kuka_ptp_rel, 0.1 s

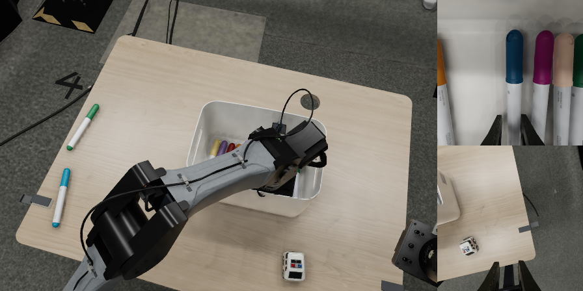R joints -14 72 79 -76 -1 -2, 255 -289 234, 36 -8 -93, -20 -98 1, 22. L joints -39 131 105 -54 -10 -42, 387 -52 27, 23 3 -97, 5 -100 -2, 22. Camera 61 -35 807, 44 12 -89, 27 -96 0

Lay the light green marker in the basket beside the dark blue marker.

R: GRIP(21.3)
L: PTP_REL {A1 -0.01, A2 -0.67, A3 3.40, A4 -3.76, A5 -0.16, A6 0.03}
L: GRIP(21.3)
